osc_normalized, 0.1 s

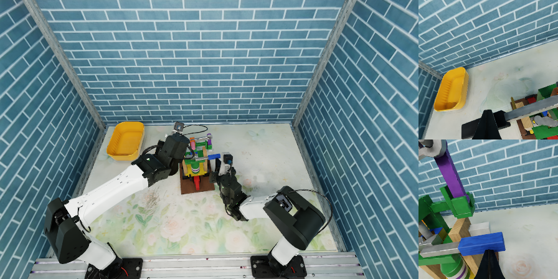R 371 -88 169, 97 21 -10, 19 -96 -21, 0. L 385 94 285, 89 12 -44, -6 -93 -36, 0. Camera -126 -45 914, 64 -1 -77, -2 -100 0

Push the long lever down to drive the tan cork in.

[0.000, 0.000, 0.000, 0.000, 0.000, 0.000, 0.99, 0.001, -0.002, -0.029, 0.000, 0.000, 0.000, 1.00]
